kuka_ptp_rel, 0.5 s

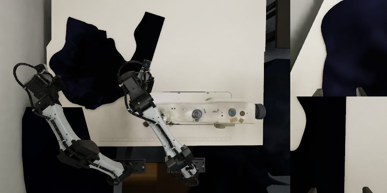R joints 33 131 118 -53 26 42, 491 66 135, 56 -16 -81, -26 -96 1, 49. L joints 38 138 119 -39 7 12, 479 514 73, 48 22 -85, 41 -91 -1, 36. Camera 406 78 993, -2 -2 -100, -1 -100 2

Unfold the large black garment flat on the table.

R: PTP_REL {A1 0.13, A2 3.51, A3 -1.13, A4 3.51, A5 -0.34, A6 0.77}
R: GRIP(36.1)
L: PTP_REL {A1 0.07, A2 0.95, A3 0.17, A4 0.74, A5 -0.07, A6 -0.09}
L: GRIP(35.9)
